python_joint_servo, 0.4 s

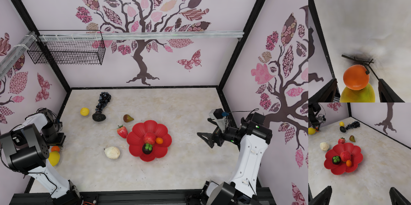R joints -35 64 65 -79 -63 -76, 236 -286 274, 58 68 -44, 75 -66 -2, 92. L joints 26 107 71 -58 -13 23, 265 482 44, -15 18 -97, 5 -98 -19, 64. Camera -126 -54 888, 64 -1 -77, -2 -100 0
right.servo_j([-0.614, 1.124, 1.139, -1.375, -1.107, -1.325])
right.gripper.move(0.092)
left.servo_j([0.461, 1.861, 1.243, -1.015, -0.225, 0.402])
left.gripper.move(0.064)

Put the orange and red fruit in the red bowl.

right.gripper.move(0.093)
left.servo_j([0.468, 1.879, 1.212, -0.952, -0.241, 0.387])
left.gripper.move(0.053)
